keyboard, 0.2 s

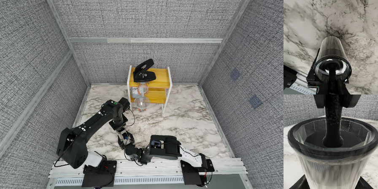R -129 840 334, -52 12 84, 85 -1 53, 61. L -133 742 341, 1 100 1, 75 -1 66, 14. Camera 882, 1 76 65, 100 -1 0

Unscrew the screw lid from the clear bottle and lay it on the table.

R> d2 w1 x40 L> r8 q21 x14
